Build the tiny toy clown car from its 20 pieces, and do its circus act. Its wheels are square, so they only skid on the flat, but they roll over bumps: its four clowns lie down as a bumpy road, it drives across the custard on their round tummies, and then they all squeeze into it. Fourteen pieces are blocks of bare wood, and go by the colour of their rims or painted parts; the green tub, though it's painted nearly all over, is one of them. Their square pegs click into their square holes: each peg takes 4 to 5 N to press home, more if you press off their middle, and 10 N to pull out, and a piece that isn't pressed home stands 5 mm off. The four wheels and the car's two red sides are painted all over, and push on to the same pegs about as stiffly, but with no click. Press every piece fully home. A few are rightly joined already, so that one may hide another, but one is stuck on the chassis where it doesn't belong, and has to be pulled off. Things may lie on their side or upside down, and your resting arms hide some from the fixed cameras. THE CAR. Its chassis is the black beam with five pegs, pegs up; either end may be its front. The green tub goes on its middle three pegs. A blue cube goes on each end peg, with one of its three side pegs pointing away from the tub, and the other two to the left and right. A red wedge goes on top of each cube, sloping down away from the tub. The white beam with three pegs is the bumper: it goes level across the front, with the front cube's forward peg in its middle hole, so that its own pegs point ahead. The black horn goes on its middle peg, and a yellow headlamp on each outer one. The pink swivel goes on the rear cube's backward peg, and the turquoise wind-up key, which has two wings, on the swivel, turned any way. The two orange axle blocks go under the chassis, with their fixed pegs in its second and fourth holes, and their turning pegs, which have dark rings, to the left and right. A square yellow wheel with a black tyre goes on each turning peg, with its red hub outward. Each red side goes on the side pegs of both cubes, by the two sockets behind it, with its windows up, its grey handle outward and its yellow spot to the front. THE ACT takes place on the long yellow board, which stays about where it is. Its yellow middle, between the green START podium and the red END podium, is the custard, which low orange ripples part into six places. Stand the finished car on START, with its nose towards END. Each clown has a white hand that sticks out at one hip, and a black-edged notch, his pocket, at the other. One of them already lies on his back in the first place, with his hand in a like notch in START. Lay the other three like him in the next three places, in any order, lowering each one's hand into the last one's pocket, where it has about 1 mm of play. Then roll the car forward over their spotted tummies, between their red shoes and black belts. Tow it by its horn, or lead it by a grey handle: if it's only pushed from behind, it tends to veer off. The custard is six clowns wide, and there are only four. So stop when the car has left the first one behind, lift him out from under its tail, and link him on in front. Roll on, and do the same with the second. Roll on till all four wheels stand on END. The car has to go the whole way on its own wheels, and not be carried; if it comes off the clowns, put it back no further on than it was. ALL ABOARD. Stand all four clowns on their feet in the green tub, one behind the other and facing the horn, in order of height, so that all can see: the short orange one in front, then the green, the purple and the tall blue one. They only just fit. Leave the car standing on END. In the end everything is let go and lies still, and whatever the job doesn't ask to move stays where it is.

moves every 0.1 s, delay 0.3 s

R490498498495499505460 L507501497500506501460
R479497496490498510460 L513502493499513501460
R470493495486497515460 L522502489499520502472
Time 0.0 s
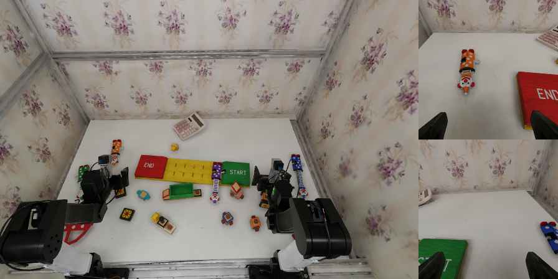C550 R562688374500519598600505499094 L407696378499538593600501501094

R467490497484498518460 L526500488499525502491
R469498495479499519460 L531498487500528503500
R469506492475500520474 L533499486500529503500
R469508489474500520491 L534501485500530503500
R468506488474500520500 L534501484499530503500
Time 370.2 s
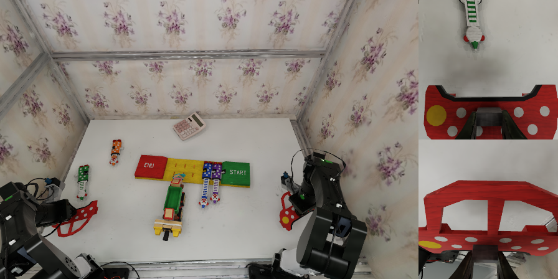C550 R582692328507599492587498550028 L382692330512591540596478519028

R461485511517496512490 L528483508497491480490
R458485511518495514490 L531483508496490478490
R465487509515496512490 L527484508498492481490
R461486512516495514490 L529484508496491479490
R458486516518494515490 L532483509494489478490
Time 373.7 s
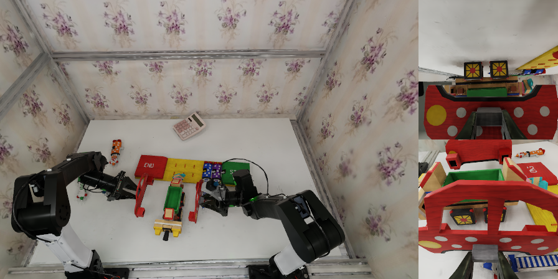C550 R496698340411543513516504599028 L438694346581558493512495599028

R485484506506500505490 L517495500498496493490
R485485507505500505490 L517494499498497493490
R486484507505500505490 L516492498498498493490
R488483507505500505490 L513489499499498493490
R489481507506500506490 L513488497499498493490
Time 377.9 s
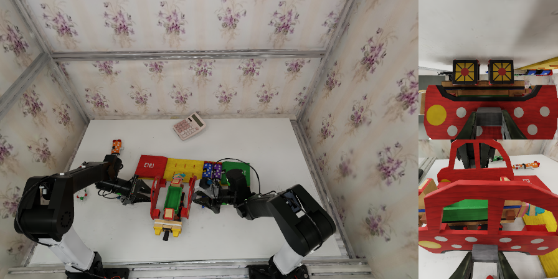C550 R489696343409538516517500599028 L451698345585552494508498600028

R498498497 L502501499
R496498496500498501490 L504501498500501499490
R494499495500497500490 L506501498
R494500494 L506500499
R494501495500497500490 L506500501
R494502494500497499490 L506499502503501499490
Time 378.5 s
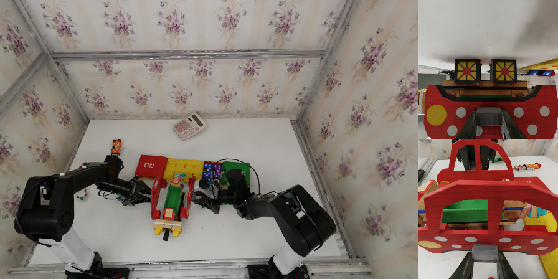C550 R488696342409538515515499599028 L451698344586551493509500600028

R496502496 L504500503503500500490
R498503498 L502500504
R500504499 L500501504
R501505500 L500501504
R501505500 L500501504
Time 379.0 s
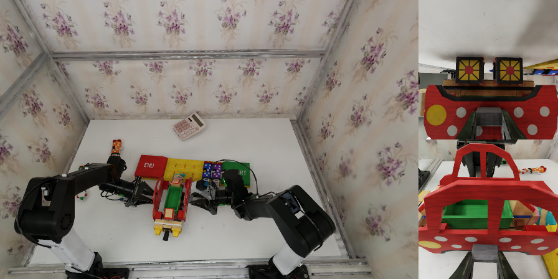C550 R486695340408537512512498599028 L454698343586551492510500600028

R501505499 L500501503
R501505499 L500501503
R501505499 L500501503
R501505499 L500501504
R501505499 L500501504
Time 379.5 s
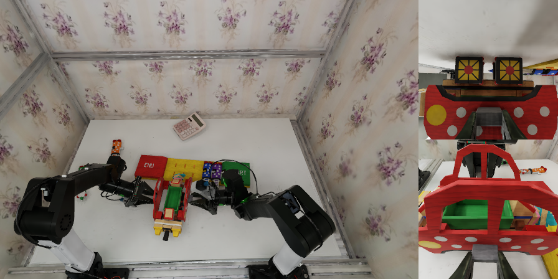C550 R486695340408537512512498599028 L454697343586551492509500600028

R501505499 L500501503
R501505499 L500501503
R501504500 L500501502
R501504500 L499501502
R501503500 L499501502
R501503500 L499501502
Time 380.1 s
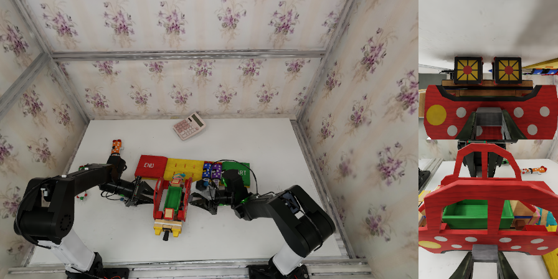C550 R486695340408537511512498599028 L454697343586551492509499600028

R500502501 L500501502
R500502501 L500501502
R500502500 L499501502
R501502500 L499501502
R501502500
R501502500
R501502501
R501502501
R500502500
R500502500
R501503501
R501503501
R501503501
R500503501
R500503501
hold
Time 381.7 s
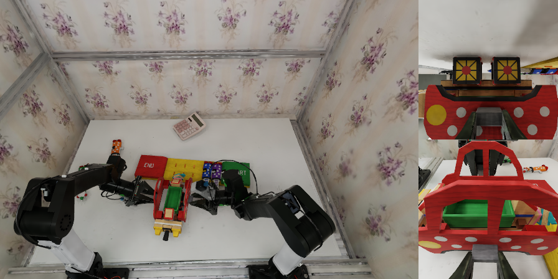C550 R486695340408538511511499599028 L454698344586551493509498600028

hold
hold
hold
hold
hold
hold
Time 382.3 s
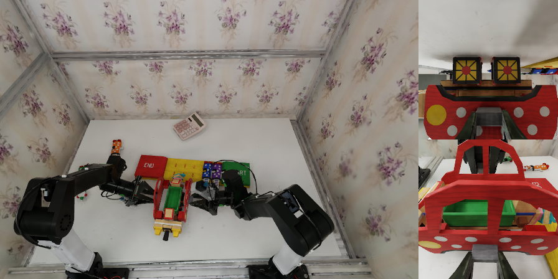C550 R486696340408539511511499599028 L454698344586551493509498600028

R500499500
R501499500
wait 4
R500499500
R500500500 L500500500
R499500498 L501500499
R497500497500499500490 L502500498500501500490
R497500495 L503500498
R496500495500498500490 L504500497
R496500494 L504500497500502500490
R495500493 L504500496
R495500493500498500490 L504500496
R495500493 L504500496499502500490
R496500494500498500490 L504500496
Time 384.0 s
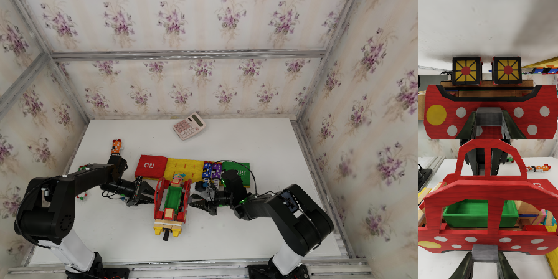C550 R485696339408538510510499599028 L455698344586551492511497599028

R496500494 L504499496
R497500496 L504499496
R497500496 L504499496
R496498496500498501490 L505498496499502498490
R494495497501498501490 L507496495499502497490
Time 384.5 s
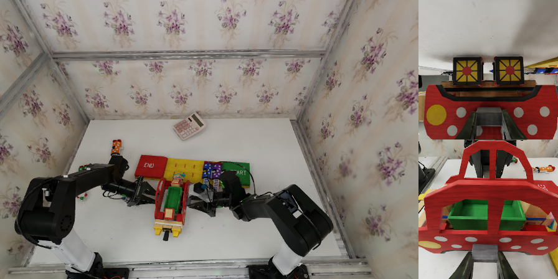C550 R484696337408538508508499600028 L456698343585551491512497599028

R491492497503497503490 L510494494499502496490
R488489497504497504490 L512492494498502494490
R486485498505496505490 L514489493498503493490
R484482499506496506490 L515487493498503491490
R484481499506496506490 L516487493498503491490
R483479500507496507490 L517485493498503490490
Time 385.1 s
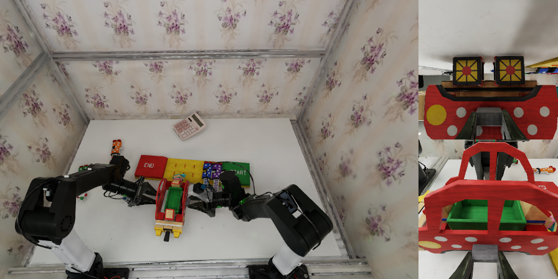C550 R484696337408538507507499600028 L456698343585551490513497599028

R483477501507496508490 L516484493498502489490
R483475501508496508490 L517483493498502488490
R481473501509495509490 L518482493498503487490
R480470501511495510490 L520480492499503486490
R478468501511494510490 L521479491499504485490
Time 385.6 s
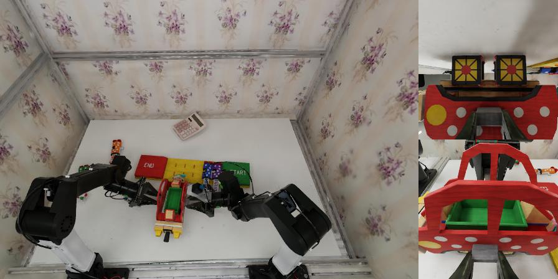C550 R483696337408538507507499600028 L458698342586551489513498599028

R478468501511494510490 L521479491499504485490
R479468500511494510490 L520479490499504486490
R479468499511493510490 L520479489499505486490
R479468498511493510490 L520479488499505486490
R479468498511493510490 L520479488499505486490
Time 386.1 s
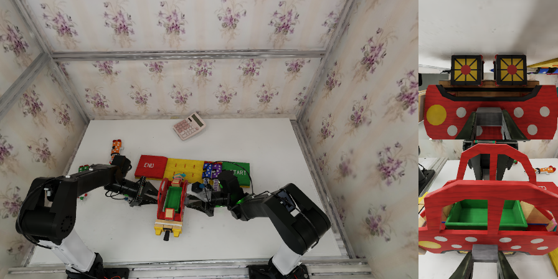C550 R482696338408538508508499600028 L458698343586550490512498599028

R479468498511493510490 L520479488499505486490
R479468498511493510490 L520479488499505486490
R479468498511493510490 L519479488499505486490
R484477497508494507490 L515484490499504490490
R489486496505496505490 L511489492499503493490
R495494497502498502490 L506495496499502497490
R501502499499500499490 L500500499499500500490
R500502498 L501500499499500500521
R500502498 L501499499499500500521
R500502498 L501499499499500500518
R500502498
R499502498
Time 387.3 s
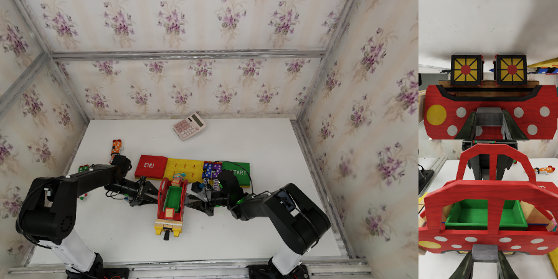C550 R482696338408538508509499600028 L458698343586550491512498599038

R499502497
R500502498
R500502498
R500502498
R499502497
R500501498 L490494500
R500502498 L479488501
R500501498 L466486503502503503518
R500502498 L458488504504506505518
R500502498 L467496498502507506510
R499486499500499500490 L468504493503511509500
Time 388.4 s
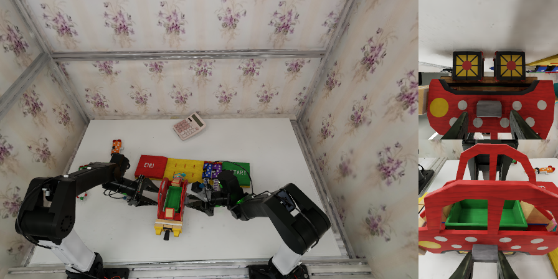C550 R482696338408538508508499600028 L454694345586550492511497599056

R498471499501499502490 L466508493505514513500
R498470499 L471508495504512511500
R499458501504501504490 L470508497505512512500
R498444507507503507490 L471510495504512512500
R498435510509505508490 L470509498505512512500
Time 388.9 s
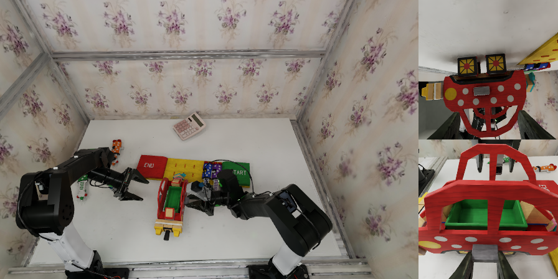C550 R483695338409540507508501600028 L442692349581558490519490598066

R502431517512511511490 L464511501507514514500
R509435522512517511490 L459511503508516516500
R516447525510523510490 L455512504510517518500
R521458526508526509490 L453513504510518518500
R525467526506528509490 L453513503510518519500
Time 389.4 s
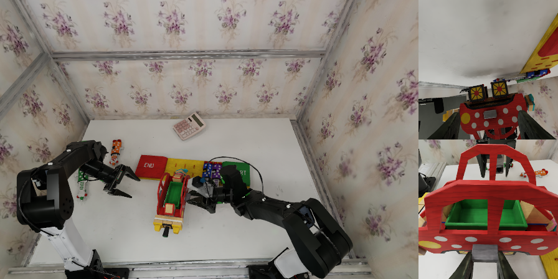C550 R485682338409539515516499599028 L430693353569571488535482592066

R526469527506529509490 L453514504510518519500
R526465529507530510490 L452514505510518519500
R525459529509530511490 L451514507510518519500
R526457530510531512490 L450514509511518520500
R527458529510531512490 L450514511512519520500
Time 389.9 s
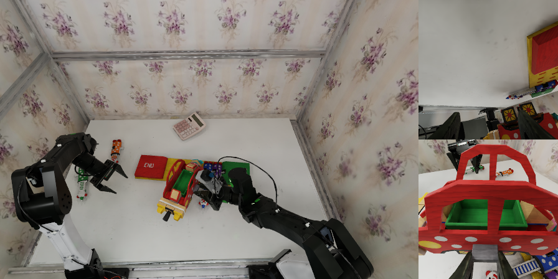C550 R492680343416540538541499591028 L416695357553584490553477582066

R528460528510532511490 L449513513513519520500
R529460527510532511490 L448512516514519520500
R529459527510532512490 L447512518514518521500
R531458527511532512490 L447511519515518521500
R532459527511533512490 L447510520515518521500
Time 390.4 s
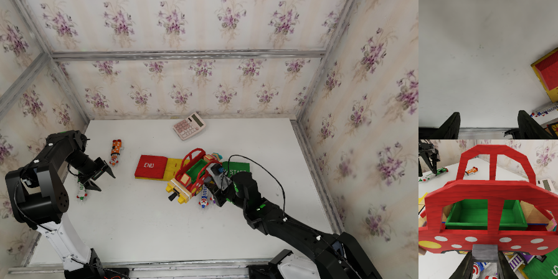C550 R503678352436540566571498570028 L399698361531595496573479565066

R533458527511533512490 L446509520515518522500
R533457526512533512490 L447510518515518522500
R534455527513534513490 L448510517515518522500
R533454528514534513490 L453507516514517520500
R533454529514535512490 L457502518514515519500
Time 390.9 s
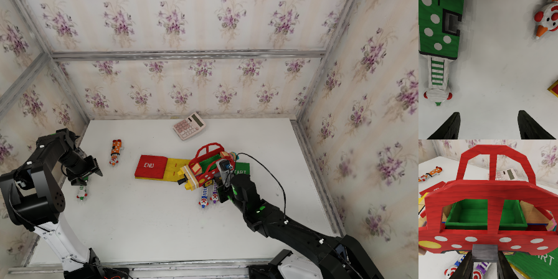C550 R511679357458542580588498547028 L384700367513599508586485548066

R532455529514534512490 L463499517513512517500
R532457528515534511490 L469498515511510515500
R529463524515530511490 L475500512509507512500
R526470522515527510490 L480502511507505509500
R519474517515521510490 L488491504506503508500
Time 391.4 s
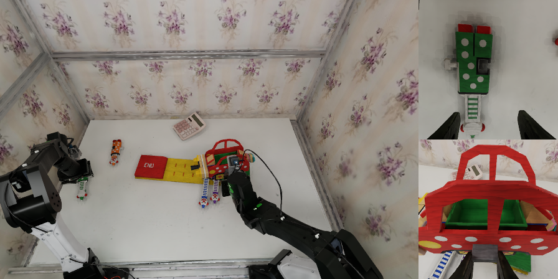C550 R523680364489543590599497514028 L372705371499598519595495530066

R513473515516516510490 L493482498505502507500
R509467514518513511490 L496480495504501506500
R508463513519512511490 L496476495504501506500
R508463512518511510490 L497479493502500505500
R509466510516511509490 L497483492501500505500
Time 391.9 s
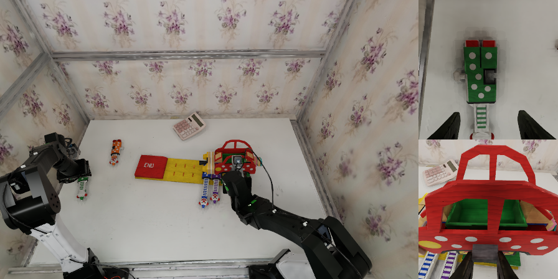C550 R527684367502545590600496500028 L370703372496597525596498526066

R509467509515510509490 L496487494501500504500
R509468509515510508490 L495487495501500504500
R509468509515510508490 L495487496502500504500
R509468509515510508490 L495486496502500505500
R509468508515510508490 L494485498503500505500
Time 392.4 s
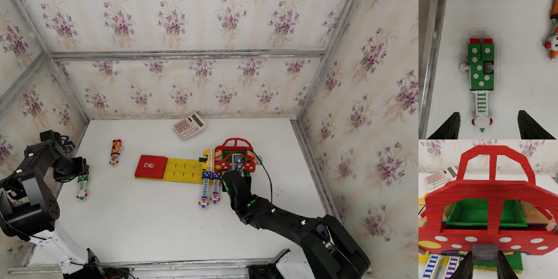C550 R527683367502542591600498499028 L371698370495597526596498526066

R509468508515510508490 L494485498503500505500
R509468508515510508490 L495486498502500505500
R509468508515510508490 L494487498502500505500
R509468508515510508490 L494488500502500505500
R508469508514509508490 L493489502503500505500
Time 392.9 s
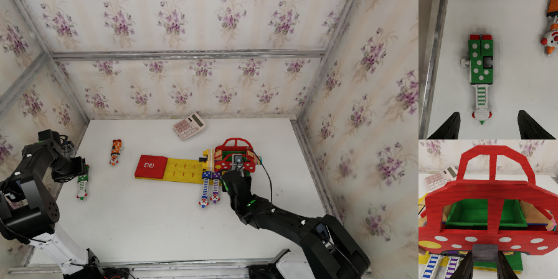C550 R527683367502542591600498499028 L371695368495597526596498526066

R507472507513507507490 L493490503503500505500
R505476506510505506490 L493490503504500505500
R503479504509504505490 L492490504504500505500
R503480504508504504490 L492490504504500505500
R503480504508504504490 L492491503503500505500
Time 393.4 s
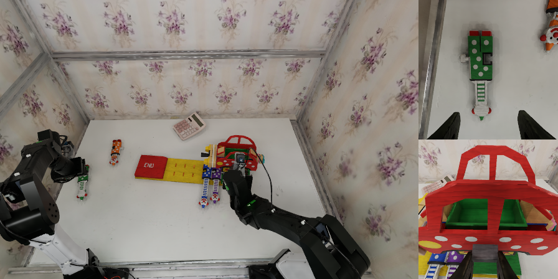C550 R528680369506537593600501494028 L372695368495597525596498526066

R503481504508503504490 L492491503503500505500
R502481504508503504490 L492491503503500505500
R502481504508503504490 L492491503503500505500
R502481504507503504490 L492491503503500505500
R502482504507503504490 L493491504503500505500
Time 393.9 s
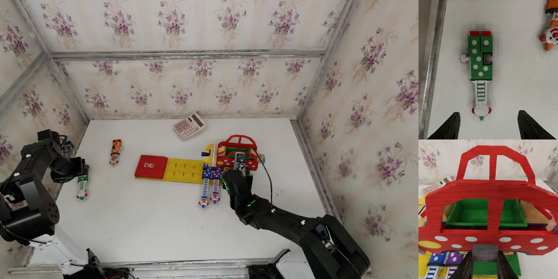C550 R529680369506536593600501493028 L372695367495597525596498526066

R502482503507503504490 L494493504503500504500
R501482503507503504490 L495496504503500503500
R502482503507503504490 L496498504
R502482504507503503490 L497498504
R503482504507503503490 L498499503
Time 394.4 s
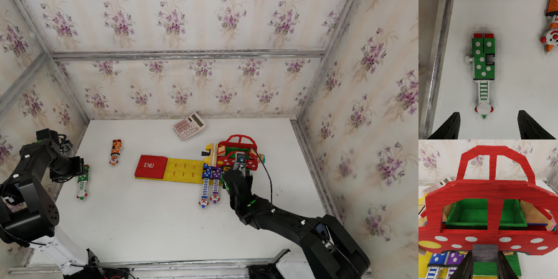C550 R529680369506536593600502492028 L371693367493596526596500527066

R502482504507503503490 L498500503
R502482504507503503490 L498500503
R502482504507502503490 L498500503
R502482504507502503490 L498500502
R502482504507502503490 L498500502
R501482503507502503490 L499500502
R501482503507502503490
R501482503507502503490
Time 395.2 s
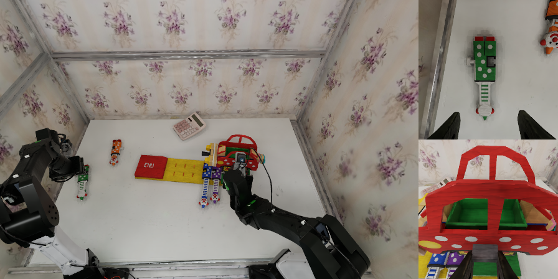C550 R529680369507536593600502492028 L370693368492596527596501527066

R501489502506502503490 L495511505500500500500
R501495500505501502490 L491522509499500500500
R502502498503501500490 L490529511
R503508498501501499490 L491536512496500498500
R502511498500500499490 L492535509496500498500
R501512498500500499490 L493530507497500498500
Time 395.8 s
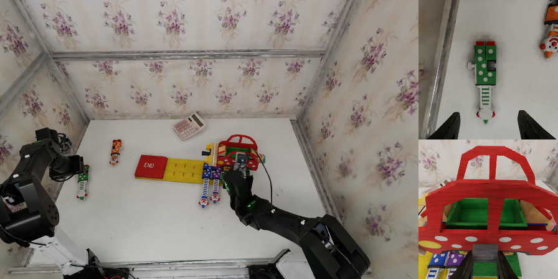C550 R529680369507535593600502492028 L369693370491595529597501526066

R500511500 L493522507
R499508501 L495520506
R497505503 L496517503
R497503503503500501490 L497516501
R497502503504500501490 L498515499
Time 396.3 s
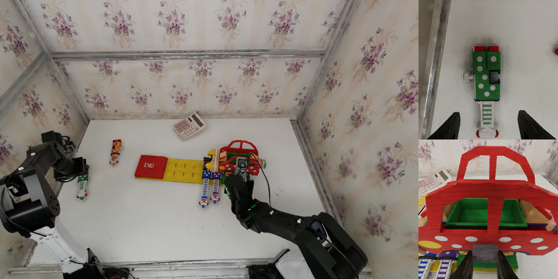C550 R531687367508539592600499492028 L367702373492596527597501526066

R497503503503500501490 L498515498
R497503502503500501490 L499515497497500499500
R498504502503500501490 L499515497497500499500
R498506501 L499513497497500499500
R499507501 L500511496497499499500
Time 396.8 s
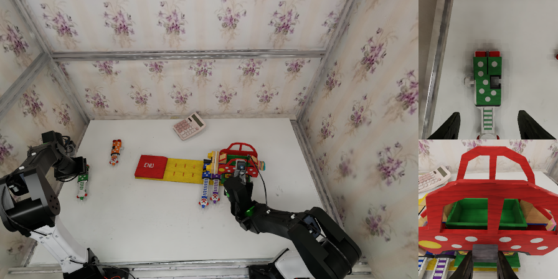C550 R530689367508538592600499492028 L367702374491596528597501526066

R499507501 L500511496497499498500
R499507500 L500511496497499498500
R499507499 L500511496497499498500
R500506498 L500511496497499498500
R500506498 L500510496
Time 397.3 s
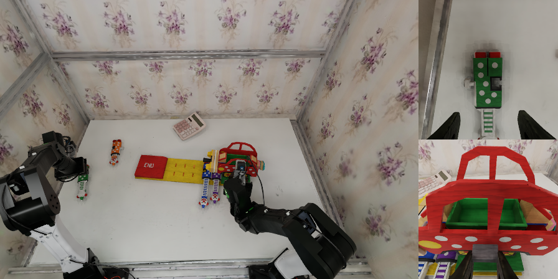C550 R530690368508535593600502491028 L367703374491596528597501525066

R500506498 L500510496
R500506498499499498524 L500510496
R500506498499499498524 L500510496
R500507498498499498520 L500510496
R501515495494499496500 L500509497
R501520494492498494500 L501506497
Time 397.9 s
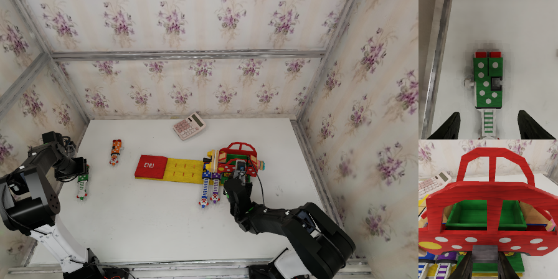C550 R530687369507531595599505491049 L367704374492596528597501526066

R501521494492498494500 L501502498
R501521494492498494500 L501501498
R502521494492498494500 L501501498
R502522493491498493500 L501501498
R502522493491498493500 L501501499
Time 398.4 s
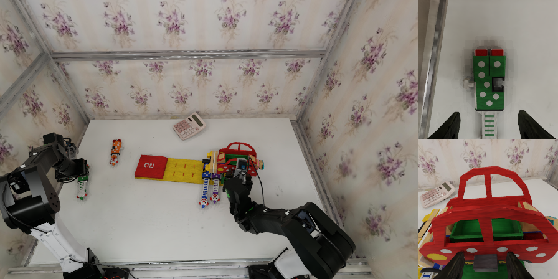C550 R529686369507529595599507491050 L366706374492596526597501526066

R502522493491498493500 L501501498
R502523493491498493500 L501501498
R502522493491498493500 L501501498
R502522493491498493500 L501501498
R502522493491498493500
R502522493491498493500 L501501499
R502522493491498493500 L501501498
R502521494492498494500
R501519494493498495500
R501516495494499496500
R501513496495499497500
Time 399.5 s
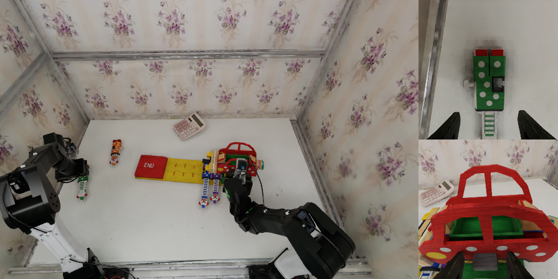C550 R529686369507530595599505491050 L366706374492596526597501526066

R501512496495499497500
R501511497496499497500
R501510497496499498500
R501510497496499498500
R501510497496499498500
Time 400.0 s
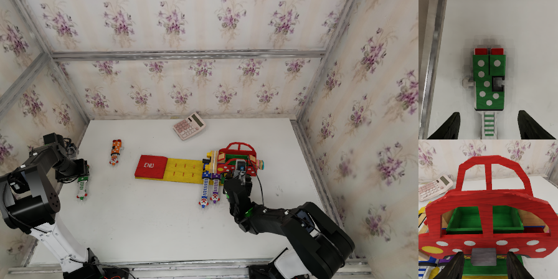C550 R530688368508532594600503491050 L367706374492596525597501526066

R501510497496499498500
R500509497496499498500
R500509497496499498500
R500508498497499499500
R500507498
R499506499
R500506499
R500506499
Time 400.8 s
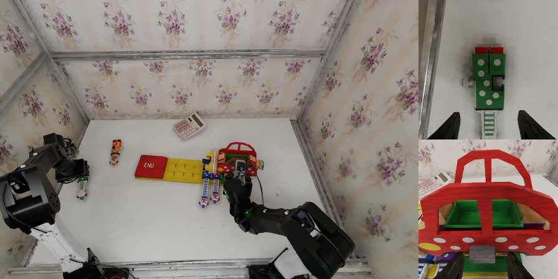C550 R530690368508534594600501491050 L367706373493597525597501526066

R500505499
R500505499
R499498489 L499508502
R498491478 L499515504501500500500
R496484469496498503500 L499520507
R497480466495499506500 L499522510502501500500
R498490472491499511492 L499520511
R497499478487498514492 L499516510
R492502484484496517500 L499510510
R486500486484493520500 L500507509
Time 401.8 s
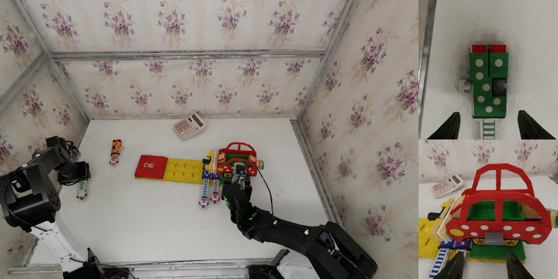C550 R526682359500534594600506497048 L367711373493597524597500526066

R483497488485492522500 L500505507
R483497488485491523500 L501505506
R481497488485490524500 L501505505501501500460
R479494488486490524500 L502505505501501500460
R478492488486490525500 L502505505500501500460
